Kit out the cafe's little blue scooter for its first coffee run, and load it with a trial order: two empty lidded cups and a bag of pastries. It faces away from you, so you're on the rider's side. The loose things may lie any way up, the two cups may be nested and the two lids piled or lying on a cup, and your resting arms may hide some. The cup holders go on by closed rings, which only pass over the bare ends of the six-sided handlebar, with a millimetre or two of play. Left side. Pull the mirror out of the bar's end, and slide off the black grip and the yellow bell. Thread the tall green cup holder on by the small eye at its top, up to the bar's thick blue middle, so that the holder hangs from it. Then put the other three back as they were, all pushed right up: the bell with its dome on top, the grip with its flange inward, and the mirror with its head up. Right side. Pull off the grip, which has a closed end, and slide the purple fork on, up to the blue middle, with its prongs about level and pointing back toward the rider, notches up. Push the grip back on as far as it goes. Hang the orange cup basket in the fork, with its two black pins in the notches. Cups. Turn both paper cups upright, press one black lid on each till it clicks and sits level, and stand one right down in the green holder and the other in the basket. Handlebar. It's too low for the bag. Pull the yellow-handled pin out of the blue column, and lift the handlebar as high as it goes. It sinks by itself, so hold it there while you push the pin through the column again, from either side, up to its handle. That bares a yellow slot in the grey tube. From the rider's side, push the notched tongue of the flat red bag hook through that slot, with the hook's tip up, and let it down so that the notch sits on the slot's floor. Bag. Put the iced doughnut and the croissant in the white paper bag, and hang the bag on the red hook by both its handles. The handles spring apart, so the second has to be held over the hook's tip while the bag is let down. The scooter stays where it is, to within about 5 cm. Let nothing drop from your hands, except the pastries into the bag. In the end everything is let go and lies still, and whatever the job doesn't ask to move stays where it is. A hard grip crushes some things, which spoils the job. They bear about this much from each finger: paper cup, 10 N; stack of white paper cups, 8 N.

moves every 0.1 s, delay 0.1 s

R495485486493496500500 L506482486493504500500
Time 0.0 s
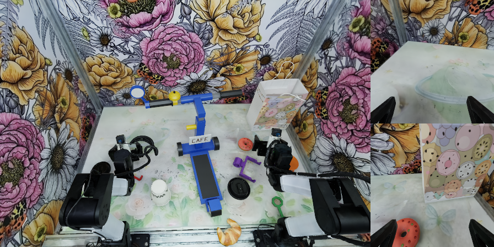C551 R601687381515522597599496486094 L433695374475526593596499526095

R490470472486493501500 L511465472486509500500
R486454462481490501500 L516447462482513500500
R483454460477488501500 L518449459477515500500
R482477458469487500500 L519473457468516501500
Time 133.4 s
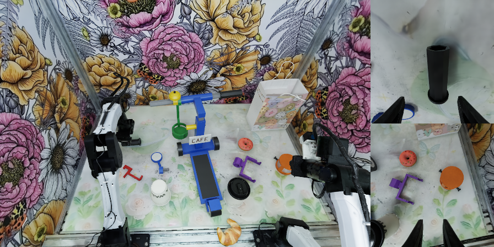C551 R606663332509580559599500485026 L434704386506600498497502600070

L500499502
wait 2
L499510505501498500500
L498519508500496499500
L497522509500496499500
L498528506499497499500
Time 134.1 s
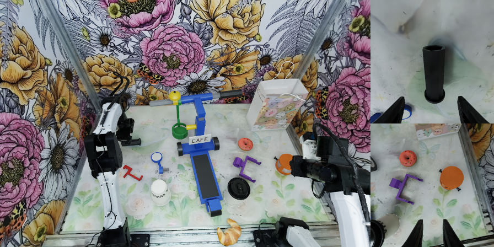C551 R606663332509580559599500485026 L434706388506600500495501600070

L499527504
L499525502
L500524500
L500522500
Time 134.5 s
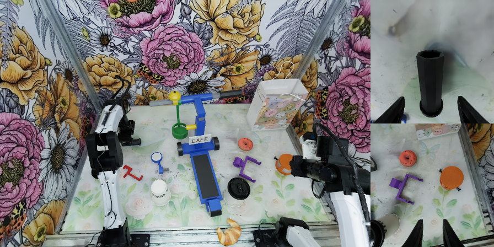C551 R606663332509580559599500485026 L433711389506600500494500600070

L500520499
L500519499
L500520499
L501521498
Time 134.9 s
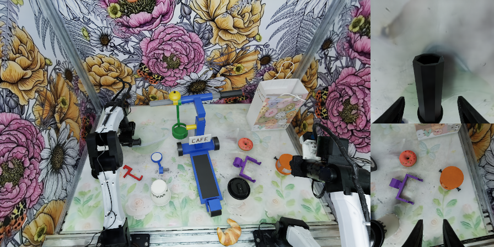C551 R606663332509580559599500485026 L433713389506600501494499600070

L501519497
L501517497
L501514498
L501513497
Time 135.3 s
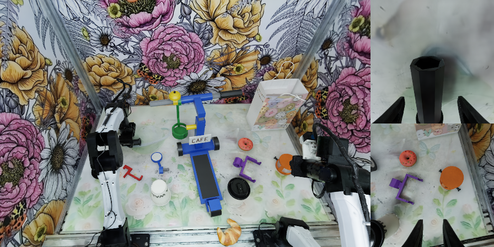C551 R606663332509580559599500485026 L433715390506600501494499600070

L501513497
L501513496
L501512496
L501508497
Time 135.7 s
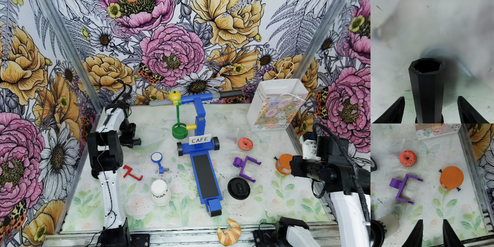C551 R606663332509580559599500485026 L434717389506600500493501600070

L500503500
hold
hold
hold
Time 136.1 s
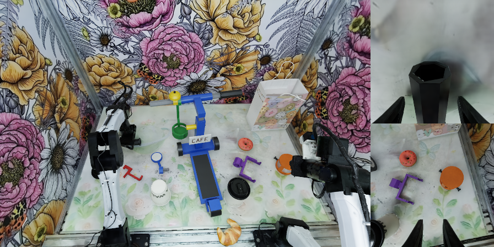C551 R606663332509580559599500485026 L434718389506600499493501600070

L500499500500500500460
L500499500500500500460
L500499500500500500468
L499499500500500500487
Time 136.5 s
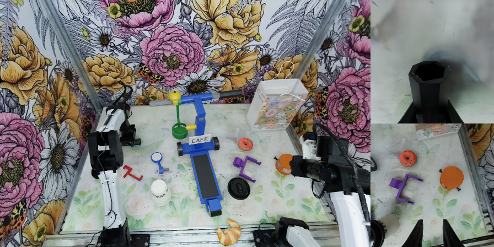C551 R606663332509580559599500485026 L434718389507600499493501600032

L499499500500500500488
L500499500500500500488
L500491500
L500484499
L500473500
L500464500
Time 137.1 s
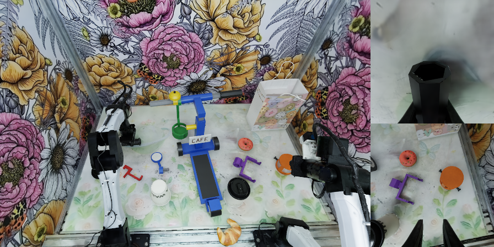C551 R606663332509580559599500485026 L434716389507600499493502600032

L500471499
L500482496
L501492493
L500494496
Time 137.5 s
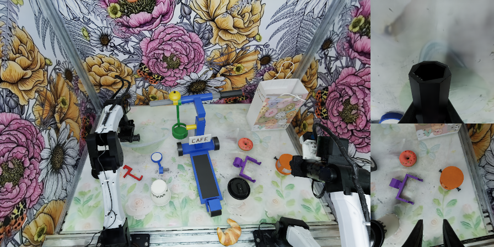C551 R606663332509580559599500485026 L434710389507600499493501600032

L500494498
L500494499
L500494500
L500494501
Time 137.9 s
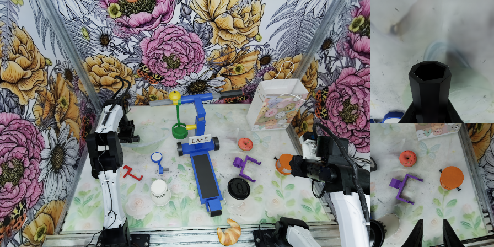C551 R606663332509580559599500485026 L434710388507600498493503600032

L500494502
L500495502
L500496501
L500497500
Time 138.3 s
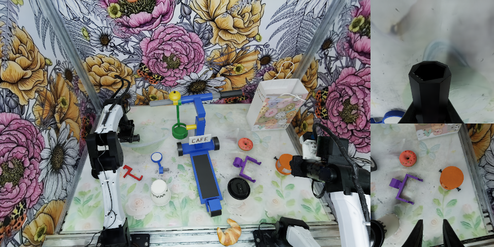C551 R606663332509580559599500485026 L434709389507600498493502600032

L500498500
L500498500
L500498500
L500498500
L500498500
L500498500
L500498500
L500498500
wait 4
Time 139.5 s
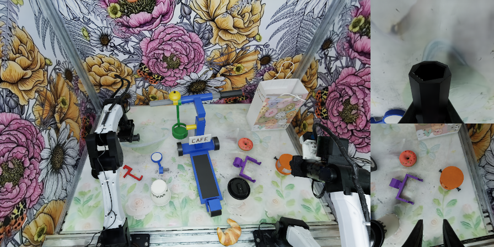C551 R606663332509580559599500485026 L434708389507600499493501600032

hold
L502490500507501503490
L505479501515502505490
L507467504523502508490
L506458515529503510490
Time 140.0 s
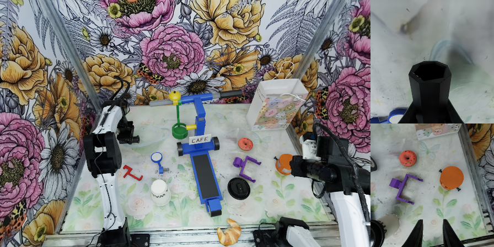C551 R606663332509580559599500485026 L434705384505600505494495600032

L507459521531503511490
L507464523530502511490
L506468521529502512490
L506466521530501512490
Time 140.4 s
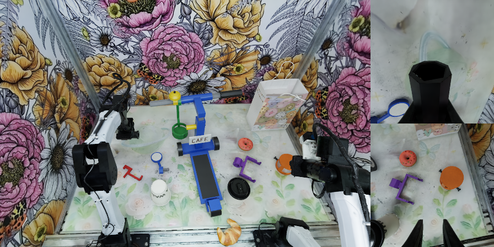C551 R606663332509580559599500485026 L437693385496595531499469595032

L506461522531501512490
L506457522532501511490
L505455523532501511490
L505455522532501511490
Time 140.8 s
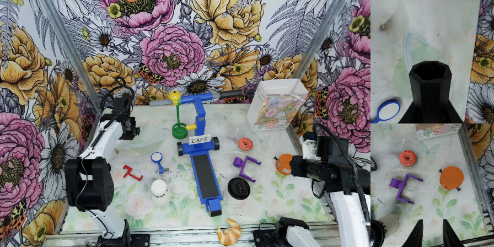C551 R606663332509580559599500485026 L439683385489583554505446584032

L506454522532502512490
L507452521533502512490
L507449520533502512490
L507447520534501512490
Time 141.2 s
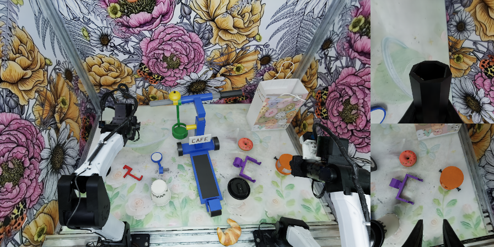C551 R606663332509580559599500485026 L441673387483566573513428568032

L507444519534501512490
L508443518535501512490
L508441516535501511490
L508439514535501511490
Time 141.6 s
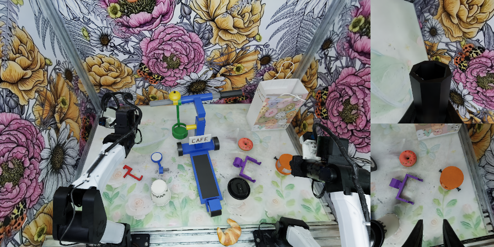C551 R606663332509580559599500485026 L443663389480543588524415547032

L509437512536501511490
L510436510536502511490
L512446509530501508490
L514455508523500505490
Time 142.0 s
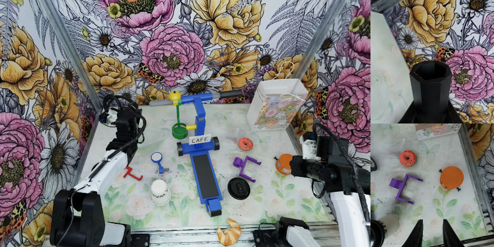C551 R606663332509580559599500485026 L445652391479518596534409524032

L515464506518500503490
L513475506513500502490
L511481506511499502490
L511485507509499502490
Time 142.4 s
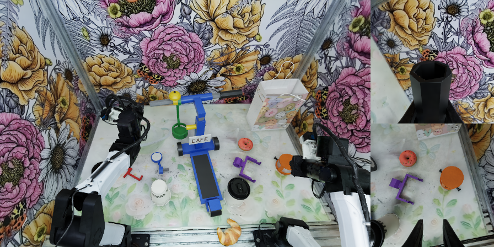C551 R606663332509580559599500485026 L448645392480507598536408514032

L513488507508499502490
L512490508507500501490
L509491507506500501490
L506491507506500501490
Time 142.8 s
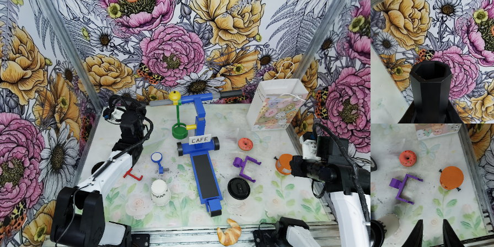C551 R606663332509580559599500485026 L451644392480505598537408512032

L505491507506499501490
L505491507505500500490
L506492507505500500490
L506492507505500500490
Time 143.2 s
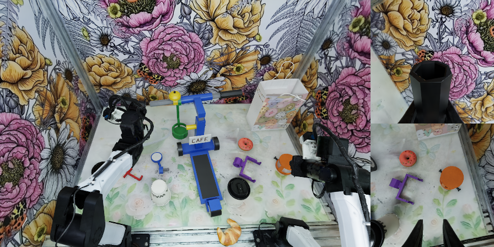C551 R606663332509580559599500485026 L451644393479504598537408512032

L505492506505500500490
L503489503505500500490
L501487501505500500490
L500489500504500499490
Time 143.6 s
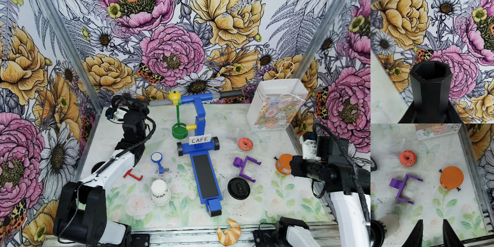C551 R606663332509580559599500485026 L452644394479501598538408509032

L500494500
hold
hold
L500502500
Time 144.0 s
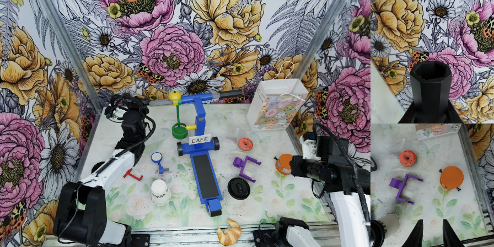C551 R606663332509580559599500485026 L452642394479499598537408507032

L500502500
L500502500
L500502500
L500502500
L500502500
hold
L500502500
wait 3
L503501500
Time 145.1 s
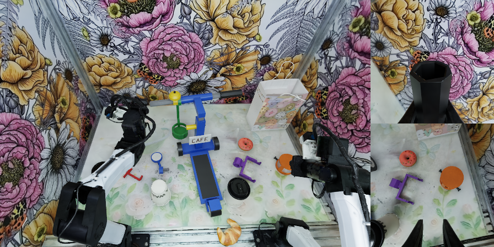C551 R606663332509580559599500485026 L452642394479500598537407508032

L506501500499501499490
L509501500498502499490
L509501500
L509500501
L509500501
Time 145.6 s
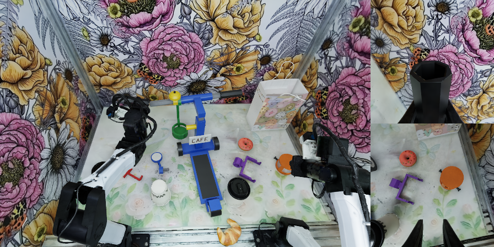C551 R606663332509580559599500485026 L454643394481501598537407508032

L507500501
L504501502
L501502502
L500503502
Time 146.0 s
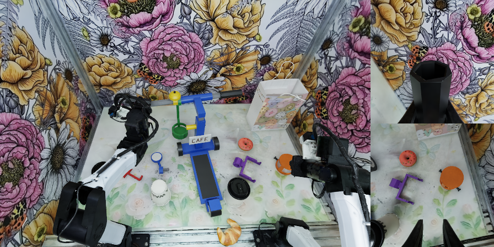C551 R606663332509580559599500485026 L456642394482501598536407508032

L500502501
L500502501
L501501501
hold
hold
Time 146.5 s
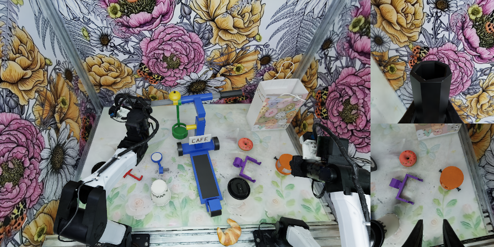C551 R606663332509580559599500485026 L456643394481502598537407508032

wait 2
L500503500
L500505500
L500508500500500498490
L500511500500500497490
L499513500500500496490
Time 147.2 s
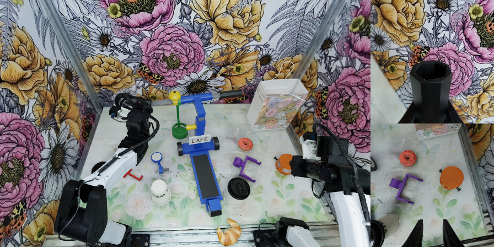C551 R606663332509580559599500485026 L456643395481502598536407509032

L500514499500501495490
L500513499500501496490
L500512499
L500512499
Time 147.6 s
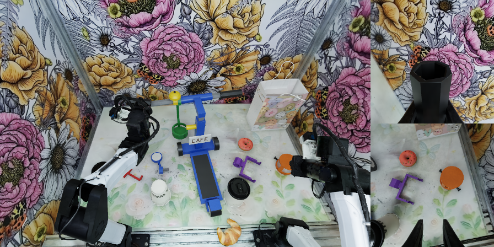C551 R606663332509580559599500485026 L456644395480502598532406508032

L500511499
L500511499
L500510499
L500509500
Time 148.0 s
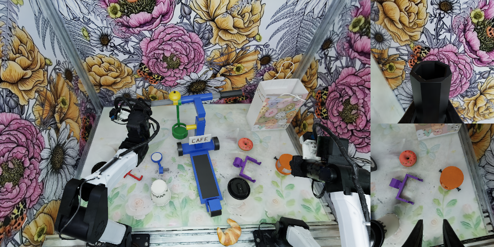C551 R606663332509580559599500485026 L456644394480500598531405507032

L501509500497501502490
L501508501497501502490
L502508501497501502490
L502508501497501502490
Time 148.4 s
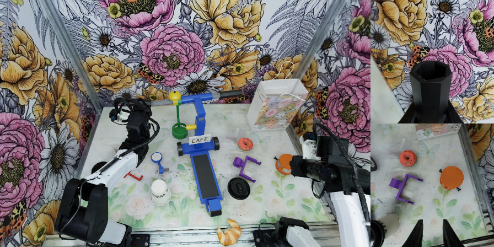C551 R606663332509580559599500485026 L456644394480500598530405506032

L502508501497501502490
L501508501497501502490
L502508501497501502490
L502508501497501502490
L502508500497501502490
L501508501497501501490
L501508501497500501490
L501508500497500501490
L501510500498500495490
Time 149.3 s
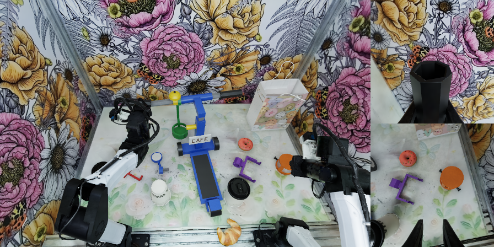C551 R606663332509580559599500485026 L456644394481500598531405506032

L501512499499500489490
L505512500500501485490
L509512500500503483490
L514511501500504482490
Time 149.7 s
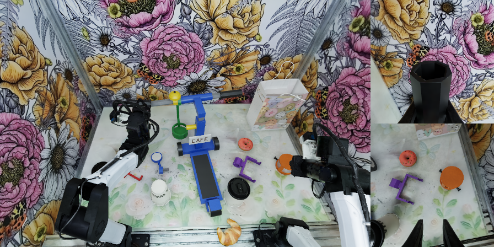C551 R606663332509580559599500485026 L456646394481500598521402504032

L518509501501506481490
L518507501500505485490
L522505501501506488490
L524504501501506490490
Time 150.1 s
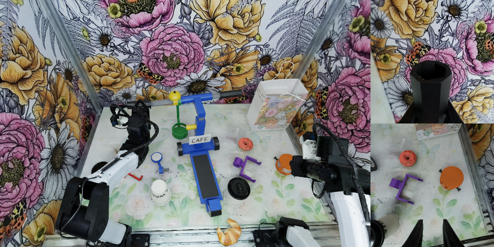C551 R606663332509580559599500485026 L456647394480501598508400502032

L527503502501507490490
L527502502501508492490
L530501503501509494490
L533500503501510496490
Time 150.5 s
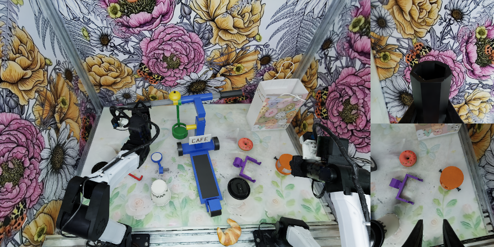C551 R606663332509580559599500485026 L456648394478501598502400501032

L535499503501510496490
L535499503500510497490
L535498503500511497490
L535497503501512498490
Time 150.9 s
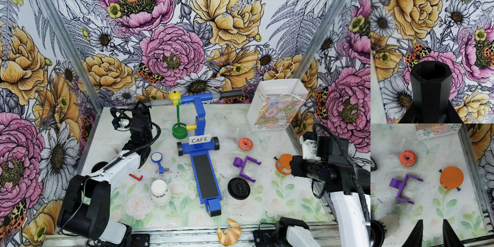C551 R606663332509580559599500485026 L456648394476500597501400501032

L535497503501513498490
L535497504501513498490
L535497504500513498490
L535497504500513498490
L535497503501513498490
L526496503500511500490
L516496502500510501490
L507495501500508503490
L501495500500507504490
L499495500500506504490
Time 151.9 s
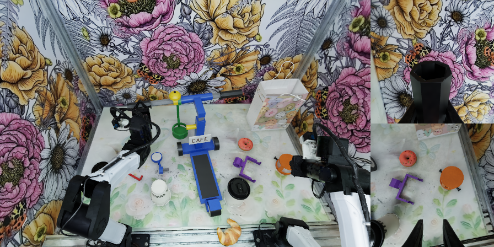C551 R606663332509580559599500485026 L456648395479500598502400501032

L495494498499503507490
L492493497499501509490
L491493496498500509490
L491490496498499514490
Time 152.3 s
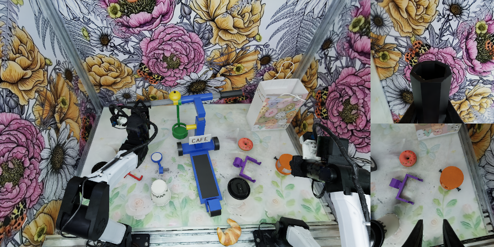C551 R606663332509580559599500485026 L456647395483500599509400502032

L491487495497498518490
L492484495496497522490
L493481496496497523490
L494470497503498515490
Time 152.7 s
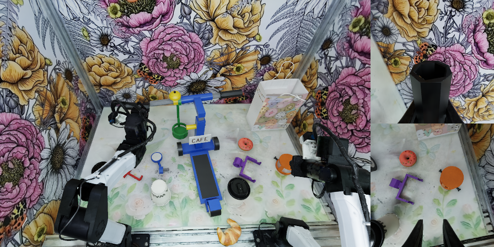C551 R606663332509580559599500485026 L454653394483511598530406516032

L494457497510498507490
L494449498515497501490
L493445498517496497490
L493444498518496495490
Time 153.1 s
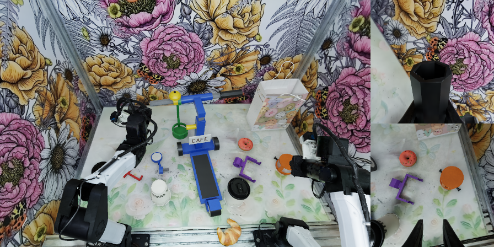C551 R606663332509580559599500485026 L455657394485516597541411521032

L493444498518496495490
L494446498517496495490
L493452497516496495490
L494465497512497496490
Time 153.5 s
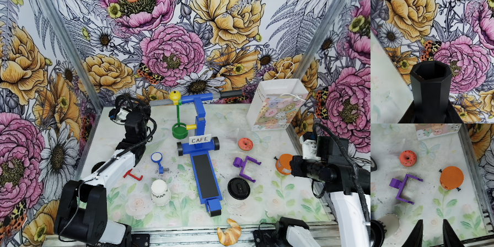C551 R606663332509580559599500485026 L454651394483511598540410517032

L497469498511499495490
L498481499507499497490
hold
L500511502
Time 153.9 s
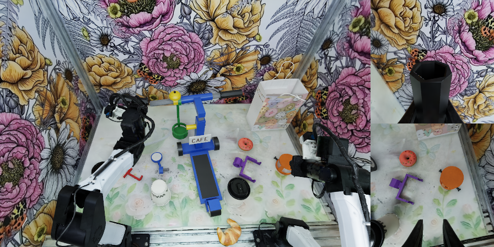C551 R606663332509580559599500485026 L453639393481499598536407505032

L500513502496500501490
L501514502496501501490
L501513502496501501490
L501513502496501501490
L501513502496500501490
L501512501497500501490
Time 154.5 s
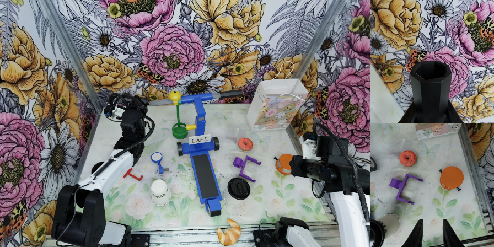C551 R606663332509580559599500485026 L453640394481499598536407506032

L500509501
L501506500
hold
hold
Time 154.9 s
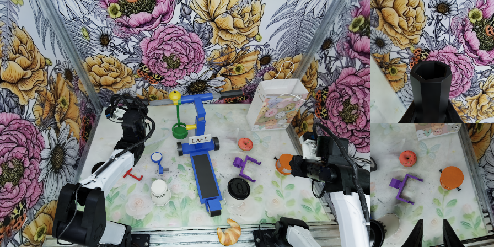C551 R606663332509580559599500485026 L453643394481501598536407508032

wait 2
L504499500
L507499501
L509499501
L508498501
L509496501
L510494501
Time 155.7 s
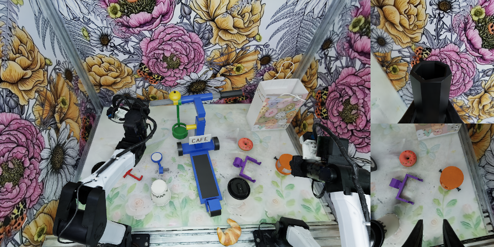C551 R606663332509580559599500485026 L454644394481503598537407509032

L508493501
L506492501
L506492502
L506492502
